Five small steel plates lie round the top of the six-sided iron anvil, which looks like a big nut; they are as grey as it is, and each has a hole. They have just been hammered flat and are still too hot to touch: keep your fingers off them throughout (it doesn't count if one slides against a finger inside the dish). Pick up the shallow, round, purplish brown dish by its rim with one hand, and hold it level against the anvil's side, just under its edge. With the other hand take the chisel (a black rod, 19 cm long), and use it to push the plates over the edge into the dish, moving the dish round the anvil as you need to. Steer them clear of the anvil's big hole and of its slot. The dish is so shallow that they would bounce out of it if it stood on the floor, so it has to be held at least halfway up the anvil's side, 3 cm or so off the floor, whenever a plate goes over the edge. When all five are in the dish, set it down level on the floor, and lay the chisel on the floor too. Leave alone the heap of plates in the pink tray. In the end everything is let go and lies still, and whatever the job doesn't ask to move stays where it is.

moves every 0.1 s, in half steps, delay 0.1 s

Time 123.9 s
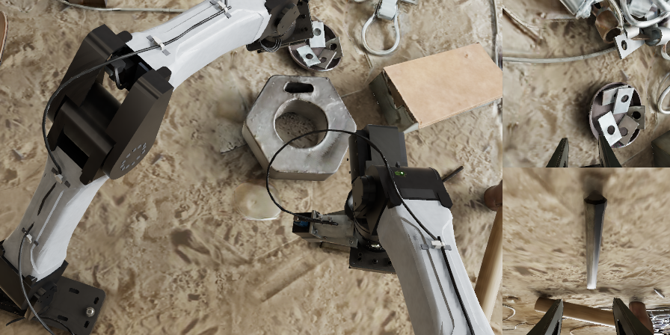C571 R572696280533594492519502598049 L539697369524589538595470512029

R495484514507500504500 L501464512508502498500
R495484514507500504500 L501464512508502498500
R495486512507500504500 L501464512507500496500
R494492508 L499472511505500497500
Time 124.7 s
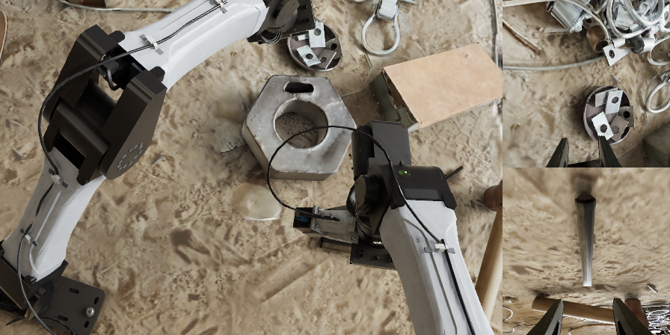C571 R572694282532594495519499598049 L539692371525588541594468510029

hold
hold
hold
hold
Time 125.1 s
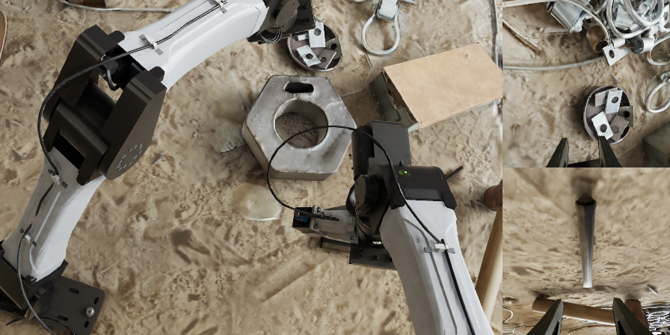C571 R572694282532595495519499598049 L539692371525588541594468510029

hold
hold
hold
hold
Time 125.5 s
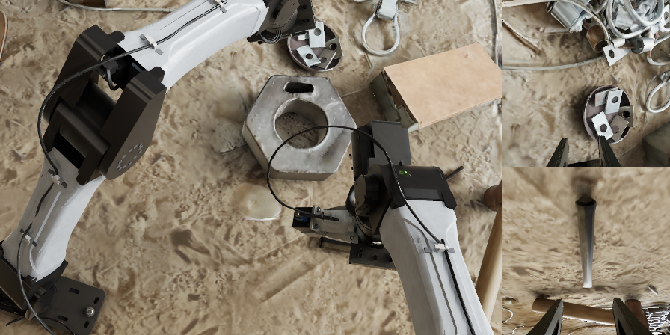C571 R572694282532595495519499598049 L539692371525588541594468510029

hold
hold
hold
hold
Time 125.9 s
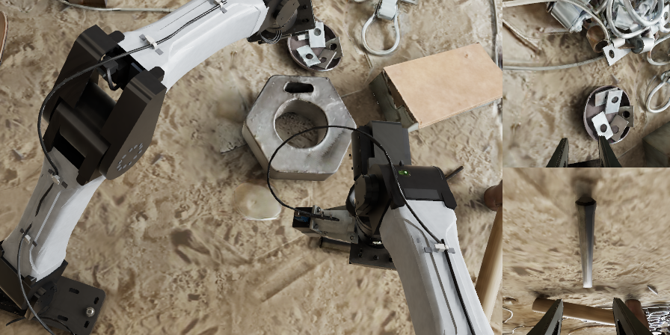C571 R572694282532595495519499598049 L539692371525588541594468510029

hold
hold
hold
hold
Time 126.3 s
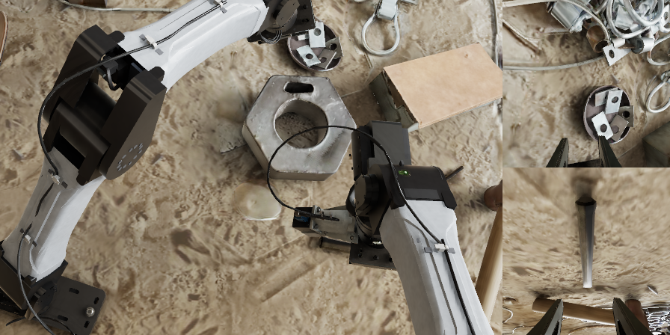C571 R572694282532595495519499598049 L539692371525588541594468510029

done
